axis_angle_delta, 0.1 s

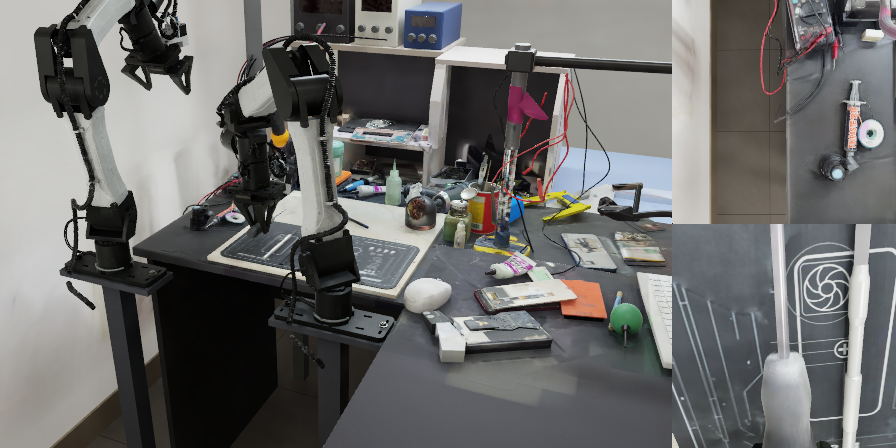R 188 10 56, -2 -7 -100, -7 -100 7, 20. L 274 270 302, 46 1 -89, 0 -100 -1, 94. Camera -904 -612 619, 84 35 -41, 39 -92 0

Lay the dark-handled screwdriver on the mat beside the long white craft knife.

right position: -1.3 1.0 -0.3; rotation: 0.79 -0.13 0.60 4.6; gripper: 0.0
left position: 0.0 0.0 0.0; rotation: -0.15 -0.34 -0.93 0.1; gripper: 9.4
